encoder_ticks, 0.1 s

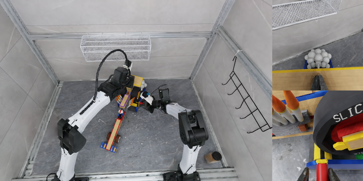R joints 9 114 69 -2 -50 -38, 444 -108 91, 32 82 -48, 93 -38 -3, 27. L joints -37 123 126 -31 -13 -7, 521 -30 291, 82 -33 -46, -37 -93 0, 0. Camera -67 -30 912, 61 -4 -79, -5 -100 2
2148,3342,2835,2021,1481,1619,27,1632,3451,3476,1700,1904,1972,0

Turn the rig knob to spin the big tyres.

2147,3342,2836,2033,1499,1617,12,1631,3464,3464,1667,1903,1970,0
